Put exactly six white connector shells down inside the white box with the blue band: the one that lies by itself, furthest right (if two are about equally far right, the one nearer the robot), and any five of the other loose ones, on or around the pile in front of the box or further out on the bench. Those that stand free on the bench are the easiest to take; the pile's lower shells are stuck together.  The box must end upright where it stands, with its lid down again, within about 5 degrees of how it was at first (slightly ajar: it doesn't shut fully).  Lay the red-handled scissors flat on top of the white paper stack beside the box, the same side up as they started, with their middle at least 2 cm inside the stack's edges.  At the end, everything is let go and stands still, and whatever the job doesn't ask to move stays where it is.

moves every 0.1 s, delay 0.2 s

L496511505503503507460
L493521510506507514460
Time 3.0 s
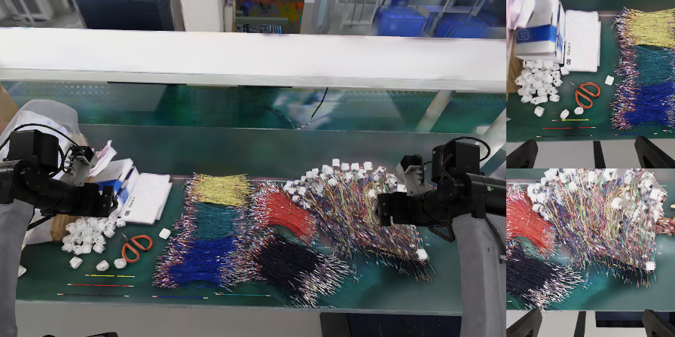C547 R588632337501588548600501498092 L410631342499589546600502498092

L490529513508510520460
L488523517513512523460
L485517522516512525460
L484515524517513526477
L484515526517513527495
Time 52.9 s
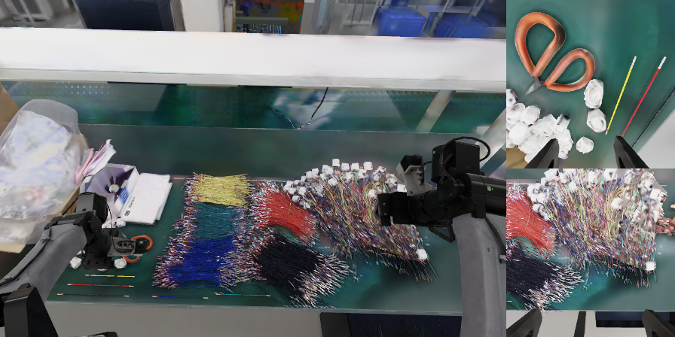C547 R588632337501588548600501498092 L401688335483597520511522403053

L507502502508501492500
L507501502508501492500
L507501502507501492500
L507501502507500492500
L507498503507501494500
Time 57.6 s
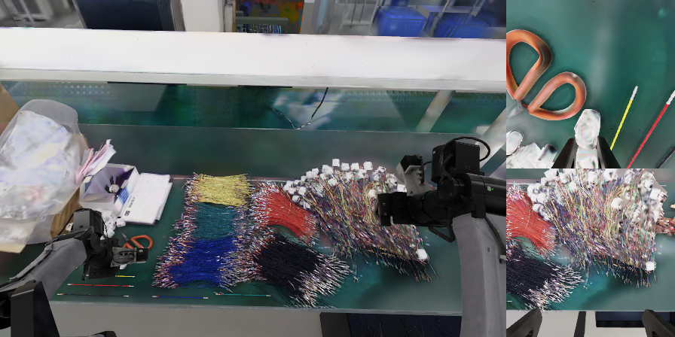C547 R588632337501588548600501498092 L404695334494596529513529405021

L500500500500500500507
L500500500500500500500
L495502496
L512489506503506500507
L505488506503503500500
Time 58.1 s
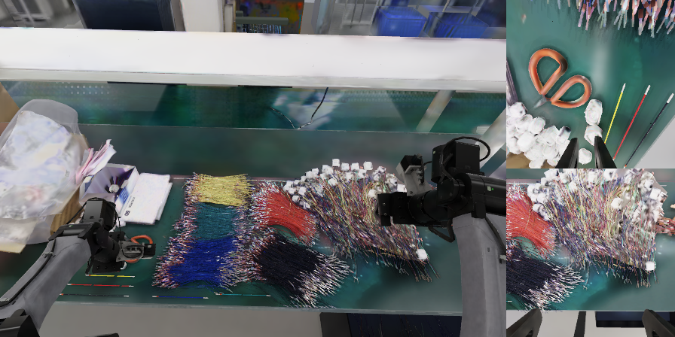C547 R588632337501588548600501498092 L410687334488595527508528404017

L501488505503501500500
L500488505503501500507
L500488506503501500500
L501490505503501500500
L501494502502501500507
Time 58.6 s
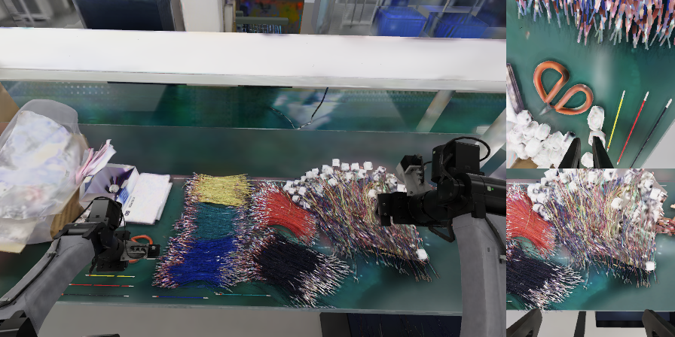C547 R588632337501588548600501498092 L412686335489595529505529405013

L501497499
L500498498
L500499498500501500507
hold
hold
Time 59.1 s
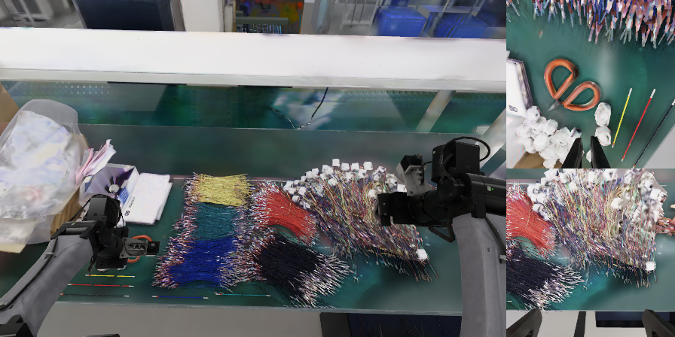C547 R588632337501588548600501498092 L412684336489594531504532405009

L501501499499500500507
hold
hold
L500501500500500500507
hold
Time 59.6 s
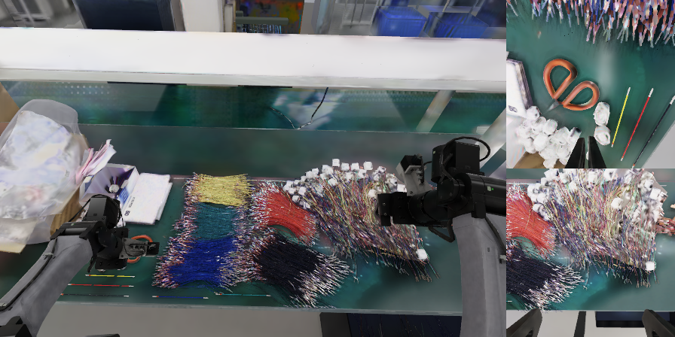C547 R588632337501588548600501498092 L412684336489594531504532405005

hold
L500501501500500500507
hold
hold
L500501501500500500507
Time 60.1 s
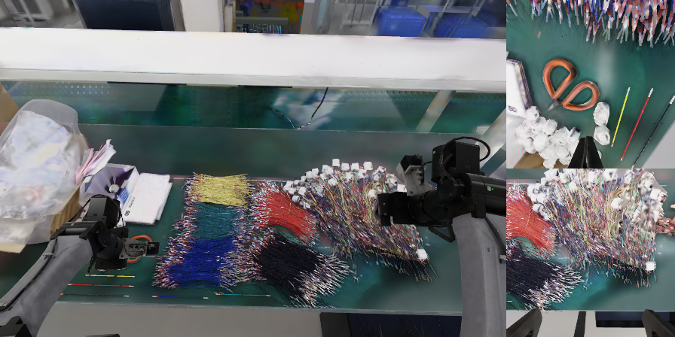C547 R588632337501588548600501498092 L412684336489594531504532405000

hold
L491506498499498498540
L484511496498496496540
L485512495498497496535
L489516495498498495514
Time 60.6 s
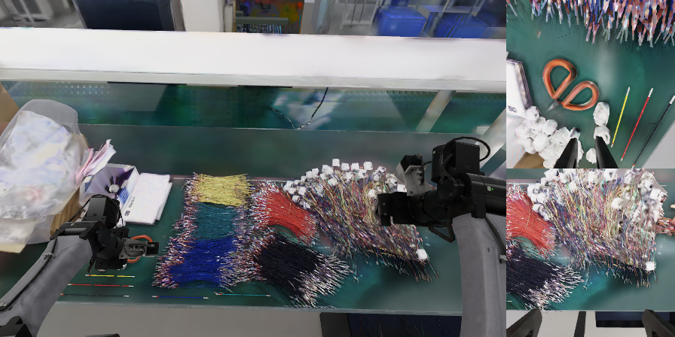C547 R588632337501588548600501498092 L411684336489594531505532405029

L493518496498499495507
L493520496497499495500
L494518497498499496500
L495516498499500496500
L495515497499500497500
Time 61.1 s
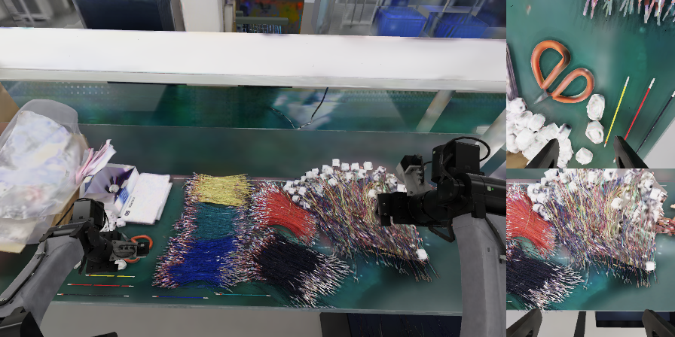C547 R588632337501588548600501498092 L405687334492595529512529405053

L495515497498500497500
L496516497498500496500
L497515497498500497500
L499512497
L501510497
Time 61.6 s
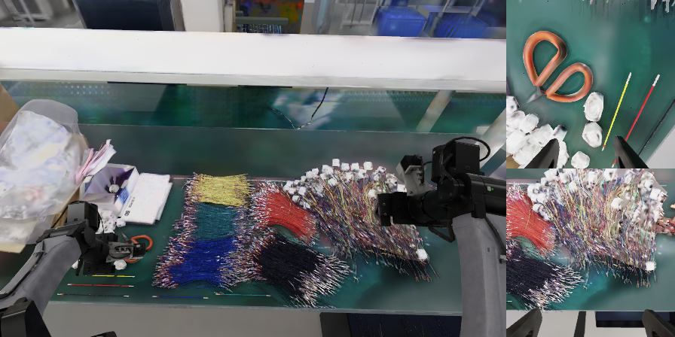C547 R588632337501588548600501498092 L403689334493596528514528405053

L502509497
L501510497
L501510497
L501508497
L501504499
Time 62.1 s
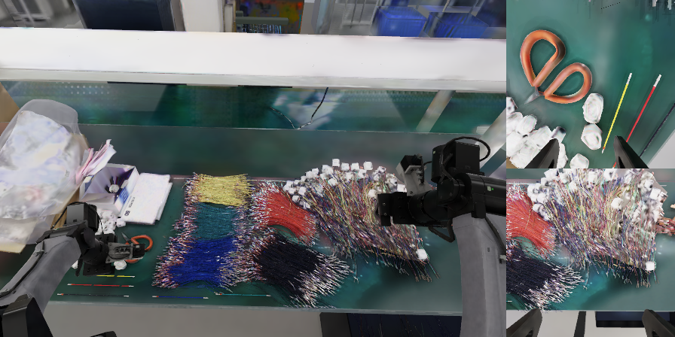C547 R588632337501588548600501498092 L403690334494596527514528405053

hold
hold
hold
hold
hold
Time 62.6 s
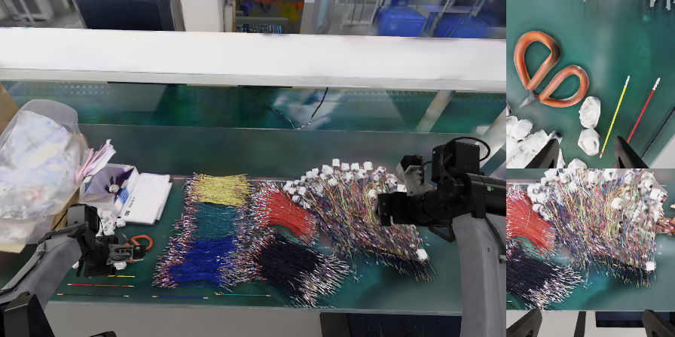C547 R588632337501588548600501498092 L403692333495596527514527405053

L500510499
L499519500
L499526502
L498525508
L497517512503500501500
L497511512504500501500
L498504510504500501495
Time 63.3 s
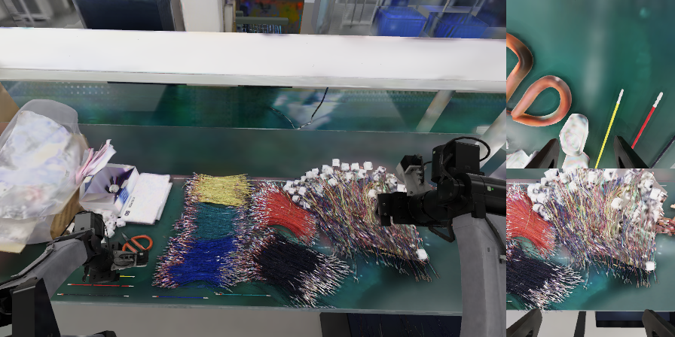C547 R588632337501588548600501498092 L403701332496597523514524404053

L498502508504500501495
L498501507503500501494
L499501506503500500494
L499501506502500500494
L499501504502500500494
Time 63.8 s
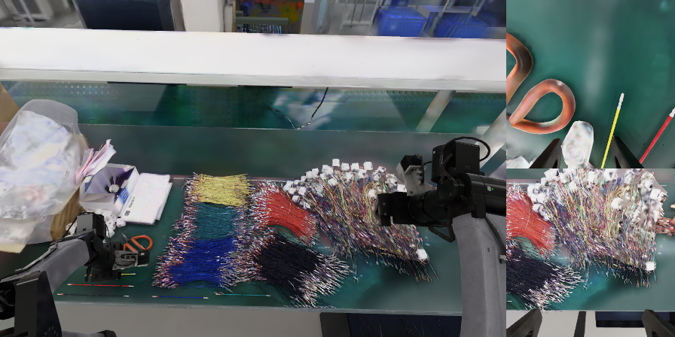C547 R588632337501588548600501498092 L403703334496597525514525404046

L499501503501500500494
L500501502501500500494
L500501501500500500494
L500500500500500500494
L500500499499499500494
